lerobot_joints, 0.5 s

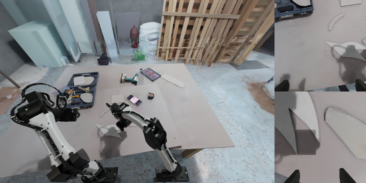R joints 48 127 112 -77 -2 1, 284 88 86, -4 1 -100, 73 -69 -3, 58. L joints 42 88 115 -94 18 39, 253 385 333, 48 0 -88, -2 -100 -1, 94. Camera -60 -2 872, 68 -1 -74, -1 -100 0
{"right_j1.pos": 47.8, "right_j2.pos": 126.9, "right_j3.pos": 112.3, "right_j4.pos": -76.6, "right_j5.pos": -1.7, "right_j6.pos": 1.0, "right_grip.pos": 61, "left_j1.pos": 41.5, "left_j2.pos": 88.2, "left_j3.pos": 114.7, "left_j4.pos": -94.4, "left_j5.pos": 18.1, "left_j6.pos": 39.0, "left_grip.pos": 100}

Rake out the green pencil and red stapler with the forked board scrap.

{"right_j1.pos": 56.7, "right_j2.pos": 142.4, "right_j3.pos": 128.2, "right_j4.pos": -78.9, "right_j5.pos": 0.1, "right_j6.pos": -5.9, "right_grip.pos": 57, "left_j1.pos": 41.8, "left_j2.pos": 88.2, "left_j3.pos": 115.0, "left_j4.pos": -94.7, "left_j5.pos": 19.0, "left_j6.pos": 39.0, "left_grip.pos": 100}
